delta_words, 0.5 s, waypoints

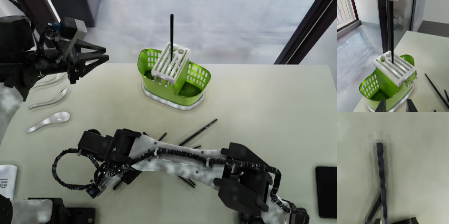R -123 760 164, -14 99 7, -72 -15 68, 28. L -157 523 387, 90 26 36, 38 0 -93, 20. Camera 840, 1 91 41, 100 -1 0

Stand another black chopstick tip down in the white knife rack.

R left 8 down 13 near 13 tipright 5 open 1 L right 0 tipaway 0 open 1
